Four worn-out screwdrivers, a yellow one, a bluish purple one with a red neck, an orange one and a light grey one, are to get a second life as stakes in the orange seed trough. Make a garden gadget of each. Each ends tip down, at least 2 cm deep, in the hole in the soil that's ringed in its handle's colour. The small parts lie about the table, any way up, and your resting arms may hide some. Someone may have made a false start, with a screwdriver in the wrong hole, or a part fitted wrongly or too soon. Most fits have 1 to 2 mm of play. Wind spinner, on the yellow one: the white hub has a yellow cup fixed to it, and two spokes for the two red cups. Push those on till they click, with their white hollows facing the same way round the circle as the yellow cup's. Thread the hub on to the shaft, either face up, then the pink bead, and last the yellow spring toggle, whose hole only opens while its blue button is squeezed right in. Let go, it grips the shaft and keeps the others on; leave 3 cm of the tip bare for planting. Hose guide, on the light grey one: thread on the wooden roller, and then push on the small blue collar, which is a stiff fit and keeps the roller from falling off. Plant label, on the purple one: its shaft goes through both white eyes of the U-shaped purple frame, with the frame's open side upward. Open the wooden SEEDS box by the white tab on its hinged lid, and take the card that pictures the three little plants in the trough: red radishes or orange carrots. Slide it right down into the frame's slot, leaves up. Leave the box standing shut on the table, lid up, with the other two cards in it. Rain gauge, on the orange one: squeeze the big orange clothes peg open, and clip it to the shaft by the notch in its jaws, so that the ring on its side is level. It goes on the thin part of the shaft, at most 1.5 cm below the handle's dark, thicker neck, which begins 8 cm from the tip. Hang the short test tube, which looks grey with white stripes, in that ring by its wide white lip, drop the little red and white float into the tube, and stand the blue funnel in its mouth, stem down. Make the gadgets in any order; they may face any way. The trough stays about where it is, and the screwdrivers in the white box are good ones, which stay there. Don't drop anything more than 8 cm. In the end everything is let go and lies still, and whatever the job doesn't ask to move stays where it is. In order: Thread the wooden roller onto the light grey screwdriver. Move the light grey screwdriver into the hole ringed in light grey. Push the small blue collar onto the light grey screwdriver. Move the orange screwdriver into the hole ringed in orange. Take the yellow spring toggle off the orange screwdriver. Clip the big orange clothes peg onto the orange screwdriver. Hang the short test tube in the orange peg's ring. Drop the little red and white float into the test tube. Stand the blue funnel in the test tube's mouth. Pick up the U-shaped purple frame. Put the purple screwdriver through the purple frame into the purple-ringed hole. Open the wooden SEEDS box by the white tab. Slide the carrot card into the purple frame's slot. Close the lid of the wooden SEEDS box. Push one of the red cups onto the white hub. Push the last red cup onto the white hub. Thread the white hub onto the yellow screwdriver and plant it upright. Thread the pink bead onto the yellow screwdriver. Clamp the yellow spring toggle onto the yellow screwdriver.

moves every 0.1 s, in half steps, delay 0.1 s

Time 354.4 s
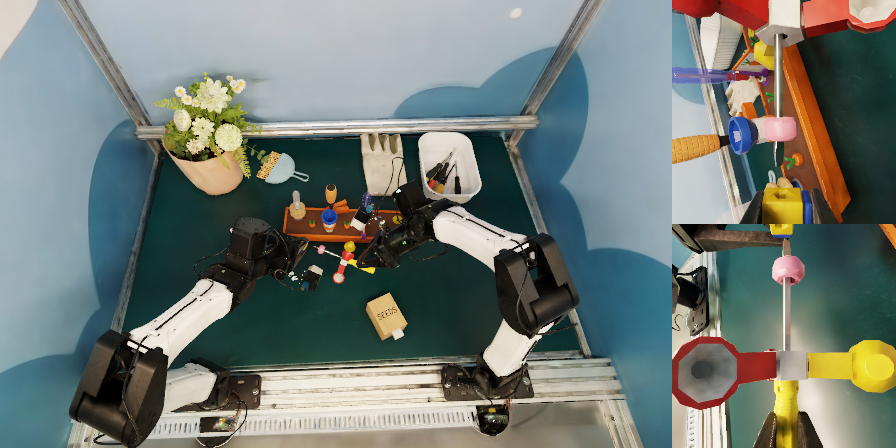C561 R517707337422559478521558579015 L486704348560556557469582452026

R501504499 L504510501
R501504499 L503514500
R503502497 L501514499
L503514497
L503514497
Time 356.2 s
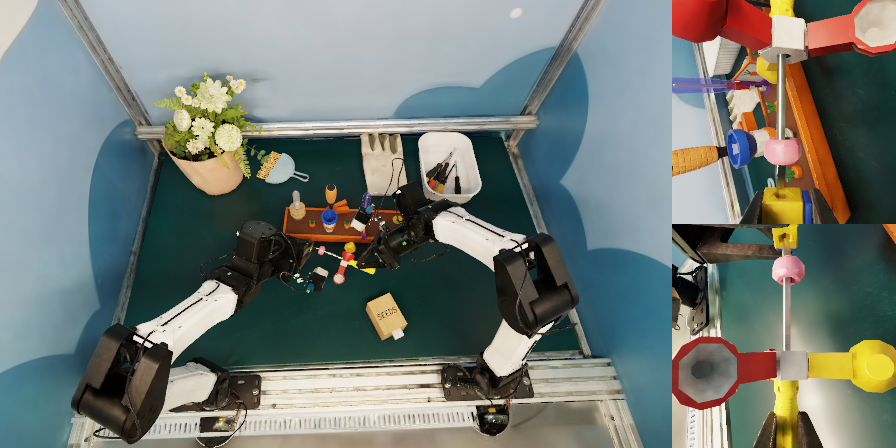C561 R517708337422559478521558579015 L488705348561555557471582452026

L497500506
L497500506
L499500504
L497498503
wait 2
L503498500
L504500498
L507500498
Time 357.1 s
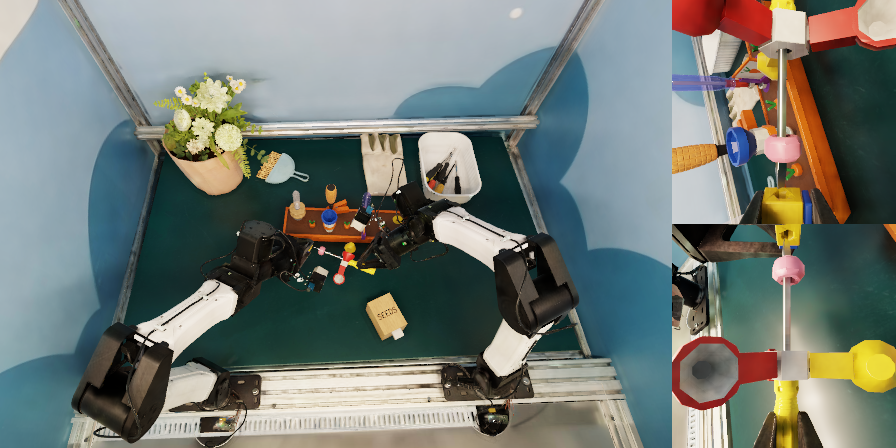C561 R517708337422559477521558578015 L488705348560555558471582451026

L510500498500498500490
L514502496
L515502495
L517502494
L521500492500502500490
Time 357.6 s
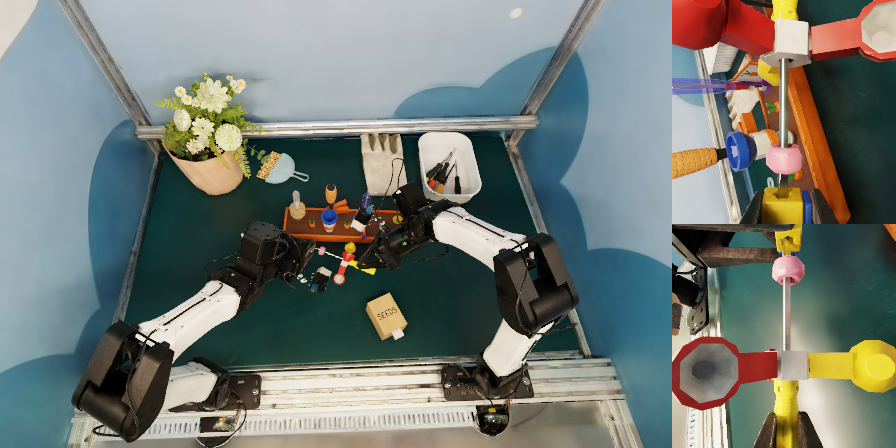C561 R517708337423559477522558578015 L489706348559556559471582451026

L519500491
L513498495
hold
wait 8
L510502498500498500490
L520504496500494500490
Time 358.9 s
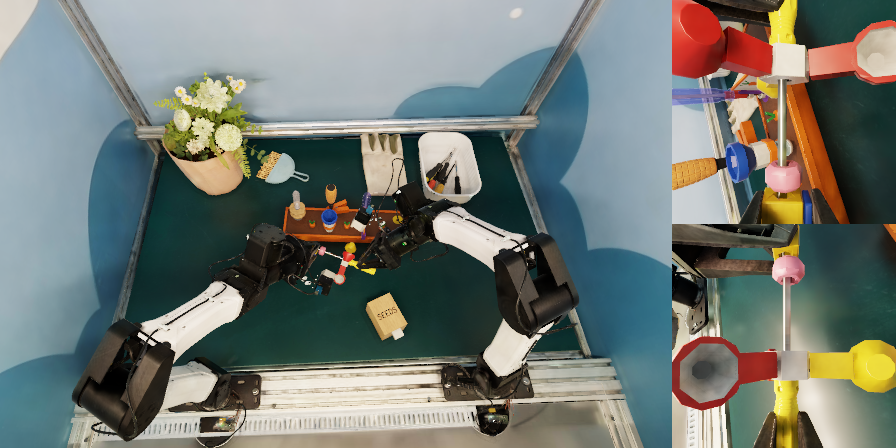C561 R517708337423559478522558578015 L492706347560556558470582451026

L532506491
L535506491
L535504488500498497490
L535504488500502497490
L522502493
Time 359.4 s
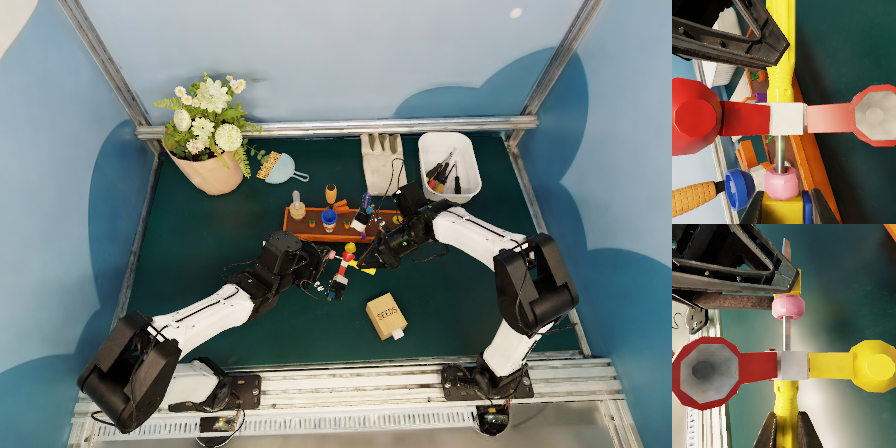C561 R517708337423559477522558579015 L499707344560556558470582452026

L510500498
hold
hold
hold
L499498501500498500517
L499498501500498500517
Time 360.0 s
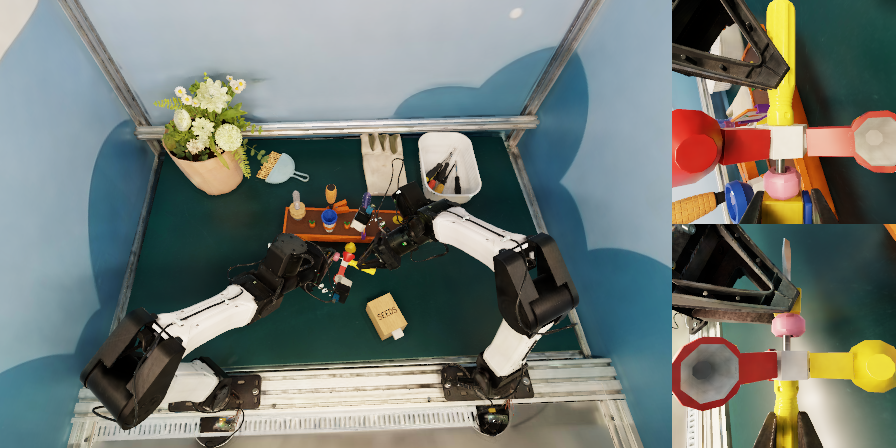C561 R517708337423559477522558579015 L501707343561555557471583452027

L499498501500498500516
hold
hold
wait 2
L494496492499502501500
L488490484
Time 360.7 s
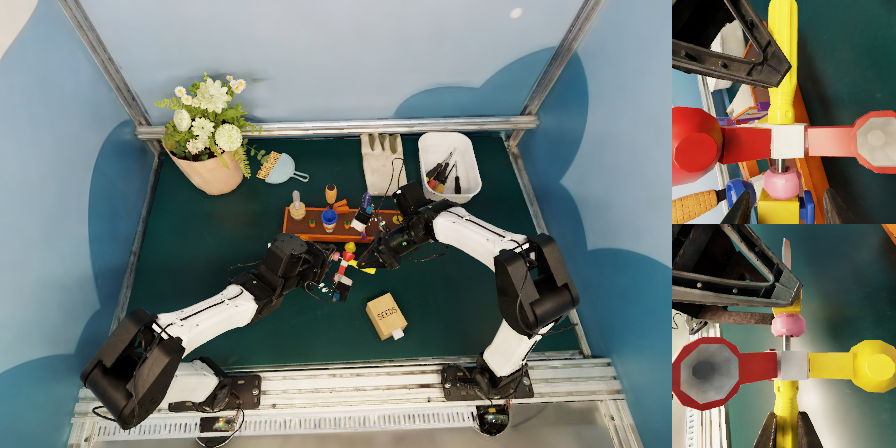C561 R517708337423559478521558579015 L501707343560555558471583451042

L475476471
L463464464
L461472462
L461494462496502504500
L470522470493502507500
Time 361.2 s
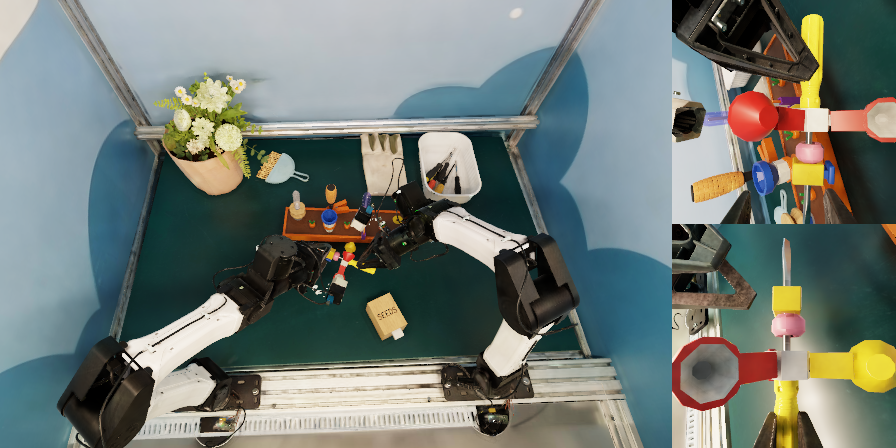C561 R517708337422559478521558579015 L498698340562551560474585455042

L478532480492504509500
R515480495476516497490 L485530487493504507500
R531460487454532494490 L488524489496504504500
R555432493424552488490 L491520489496504504500
R577410502407568483490 L491518492
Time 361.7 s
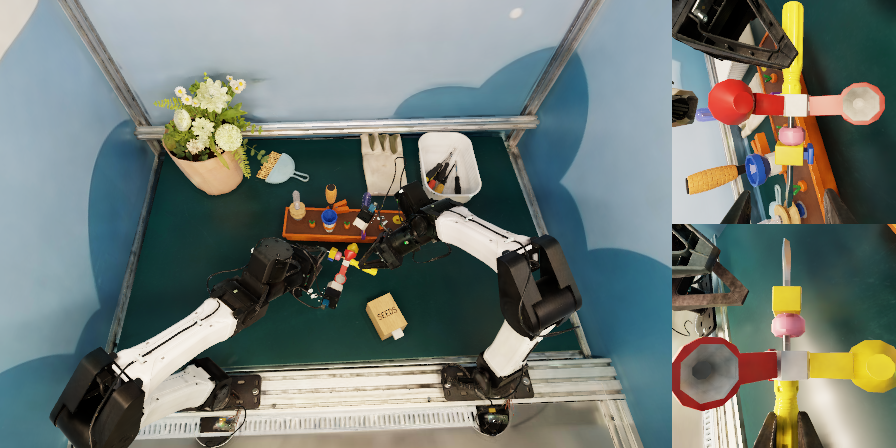C561 R519705336422558477528566570015 L496699338560554559472583453042

R580410522390580481490 L493514493
R578416530380584480490 L496506496
R568428538373586479490 L498504496
R564440542367586480490
R556456551362588480490
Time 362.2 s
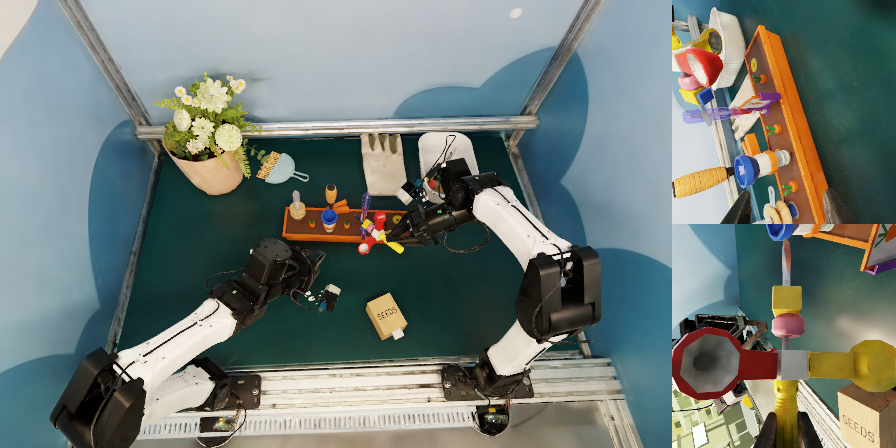C561 R534687345417554487554584501015 L495702337560556557469582452042

R554470557358590481490
R550480567360590481490 L508502518484462482500
R547482573366588484490 L516504536464424468500
R538490583378580486490 L563506544452402454500
R531502585388574487490 L606498550452394446500
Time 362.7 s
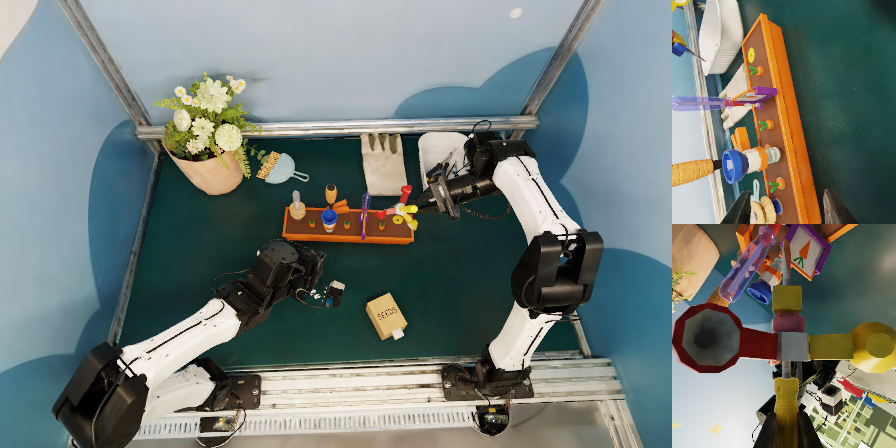C561 R544678361416553494537550422015 L497704337554559560482578440042

R517520580409558487490 L631490549460392440500
R506534573426546489490 L633492547469388436500
R503552557444532490490 L624500542479394440500
R502566542458522489490 L619504538486402444500
R504578525471514490490 L599508531492420452500
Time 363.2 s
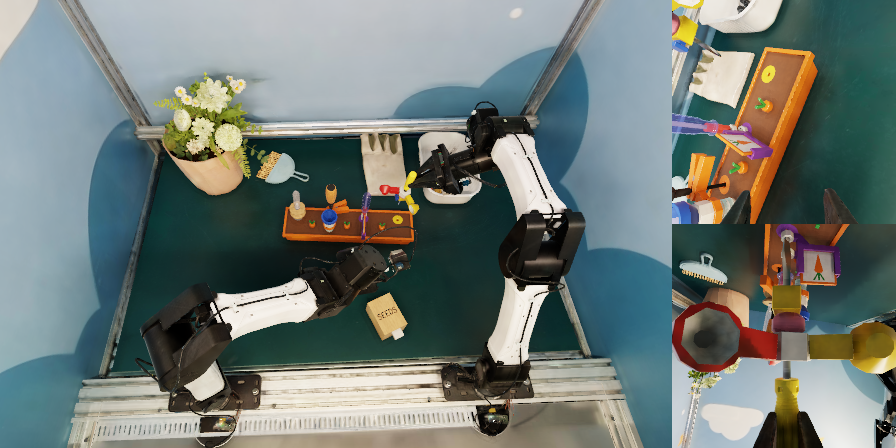C561 R546679377415553498509511401015 L528705343538561569540557428042

R505584518481508491490 L583508524497432459500
R506584511487504491490 L553508519501450472500
R506584508490502491490 L539508514503462481500
R507566507492502490490 L517506508504474490500
R506554505492502490490 L507504507504482496500
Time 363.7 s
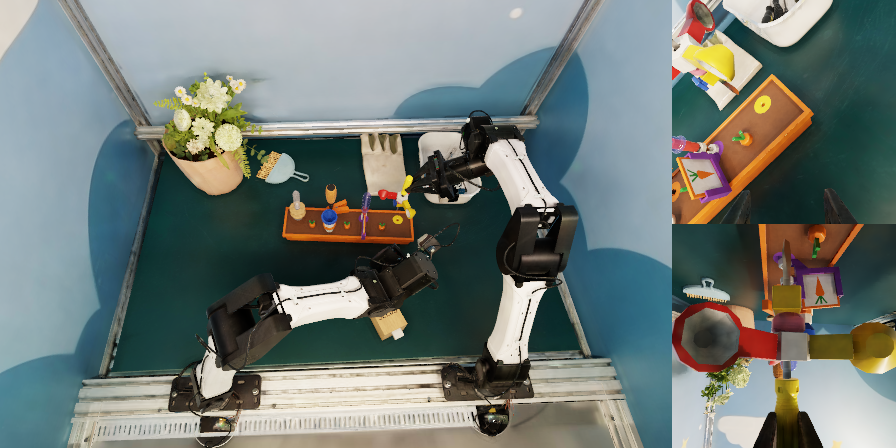C561 R546687379415553498505505400015 L544707346528558577570543443042

R507544504492502490490 L502502504506488500500
R506540503490502491490 L502502504506490500500
R506538500490500491490 L503502503507492501500
R507538498490500491490 L503502503507492501500
R506534497491500492490 L504502501504494501500
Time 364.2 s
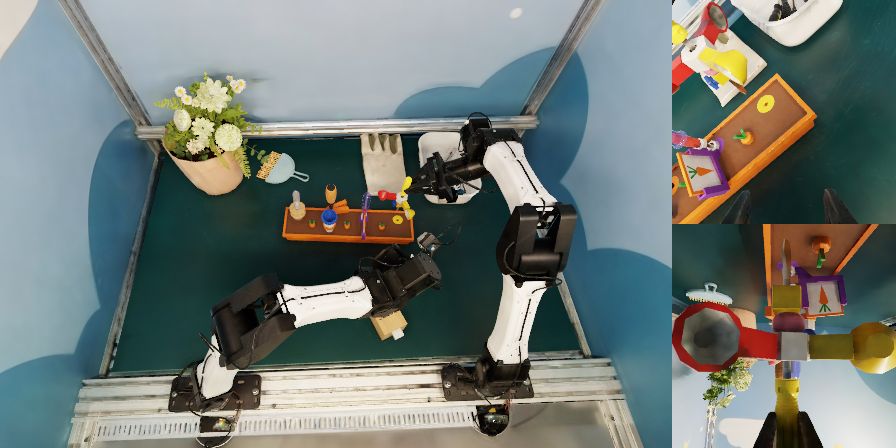C561 R546690380416554499505504400015 L544707346525557579573542447042

R504526496493500493490 L504500501
R501514496496500496490 L503498503
R500506497
R500502497
hold
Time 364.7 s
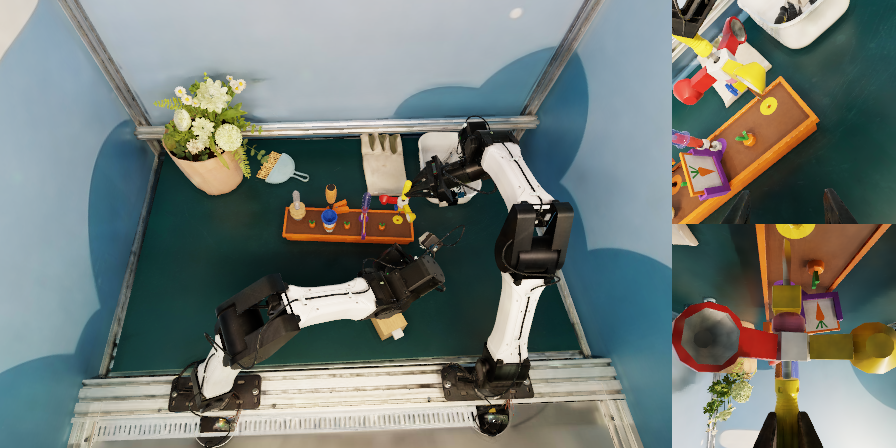C561 R547693380418557497505502400015 L545707347523555580575543449042

hold
hold
hold
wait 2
R497504497
R497506494
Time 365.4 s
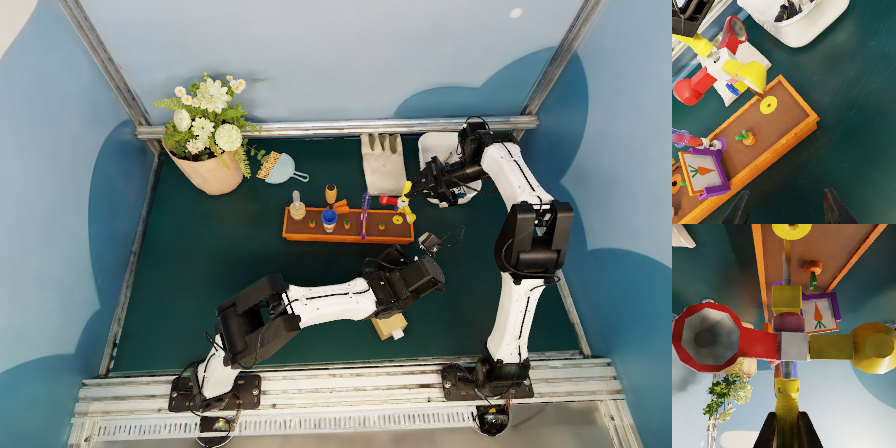C561 R547693380418557497505501400015 L544707347523555580574543449042

R497512494
R499508501
R499500507507500501490
R500494508508500500490
R500494508508500500490
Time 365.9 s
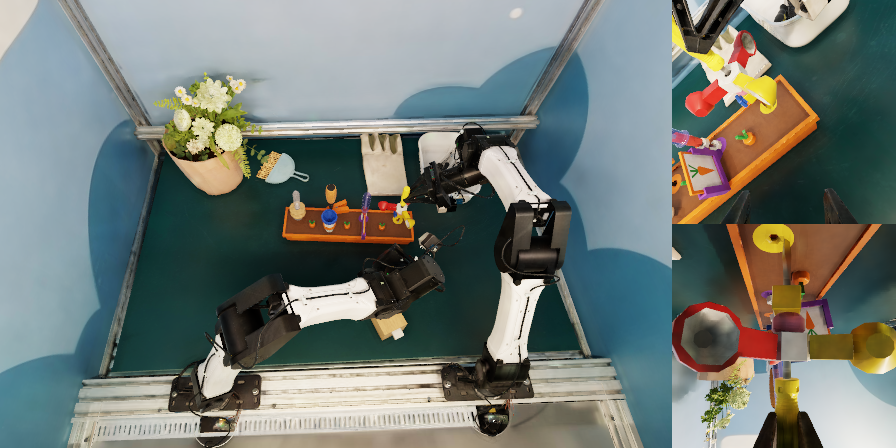C561 R547697378418557495505497400015 L544707347523555580574543449042

R500494508508500500490
R500494508508500500490
R500494508508500500490
R500494508507500501490
R500494506506500500490
R500494503
R500494500
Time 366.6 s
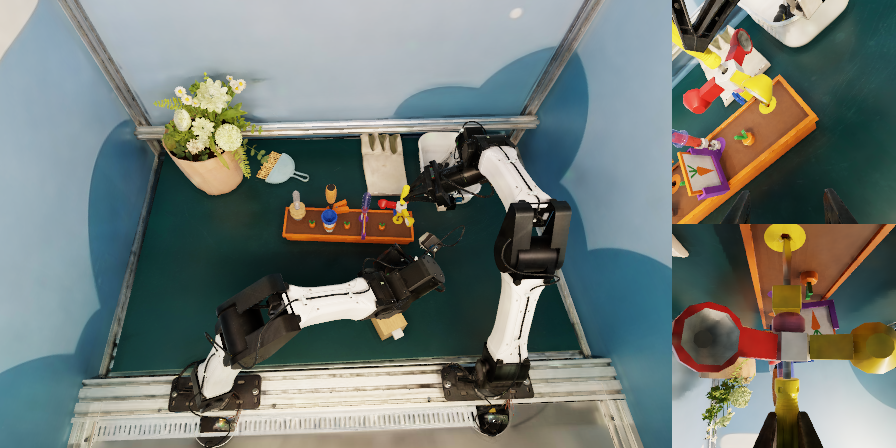C561 R547697379418557496505500400015 L545707347523556580574543449042

R500494497
R500494497
R500494497
R500494497
R500494497
R500494497
R500494497
R500494497
R501494499
R500494500
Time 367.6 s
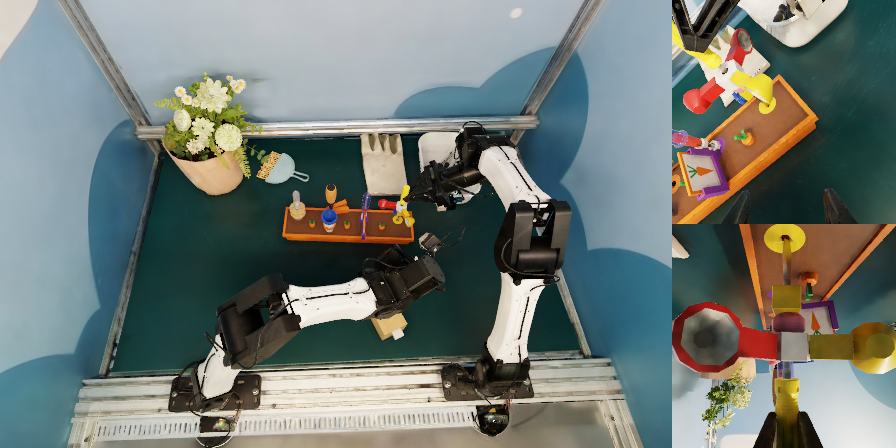C561 R547697379418557496504500400015 L545707347523556580574543449042

R500494500
R500494500
R500490500
R500486500
R501480501
R503478506
R503480506
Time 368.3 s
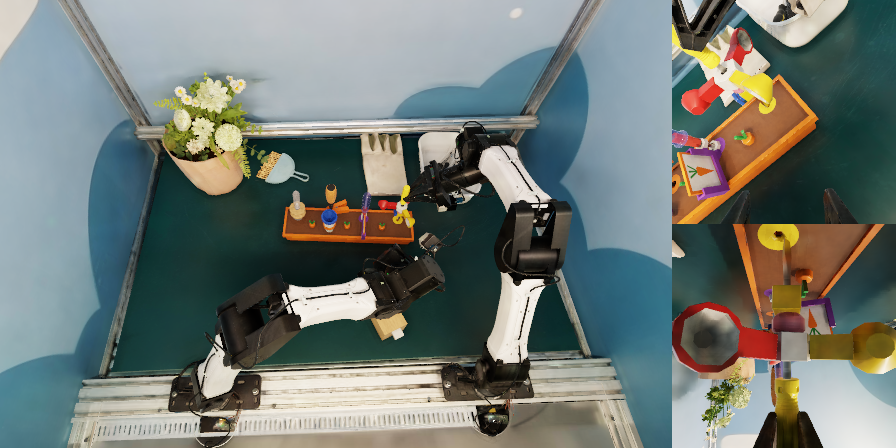C561 R547695379418557495504498400015 L545707347523556580574543449042

R503488506
R503494503
R503496506
R503496506
R503496506
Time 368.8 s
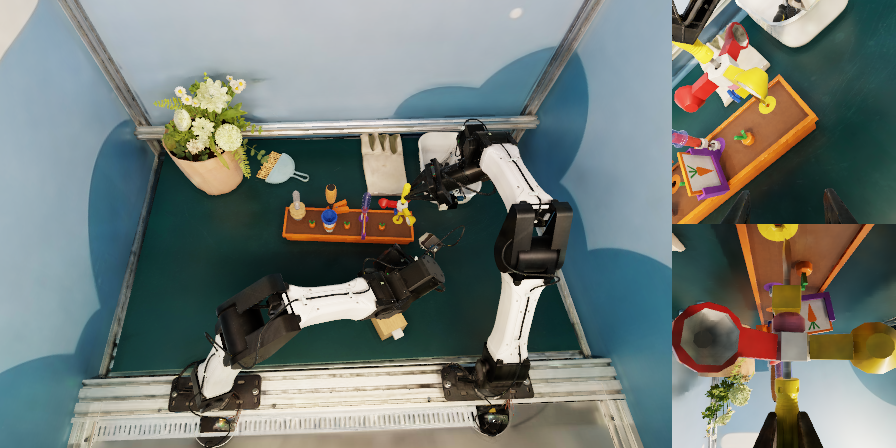C561 R547694378418557495505498400015 L545707347523556580574543448042

R502496507
R500496506
R500498503
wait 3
R500506500
R500508500
R499512501
R499518501
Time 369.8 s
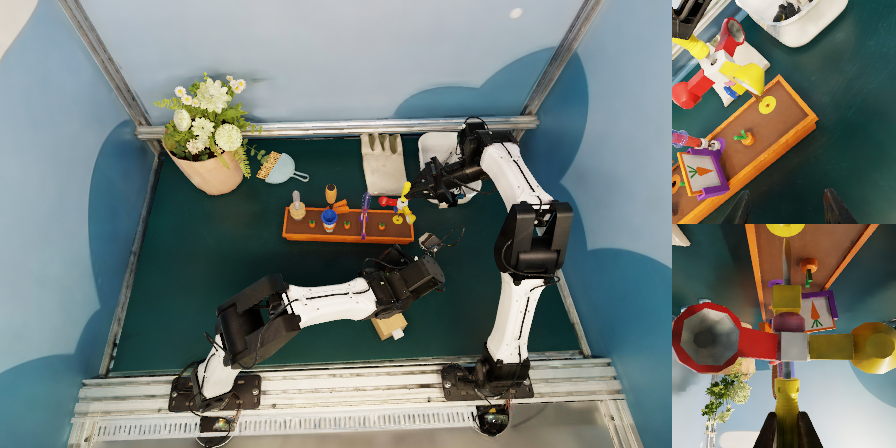C561 R547693379418557496505500400015 L545707347523556580574543448042

R500518500
R501516499
R501514499
R499512499
R499512499
R500512497
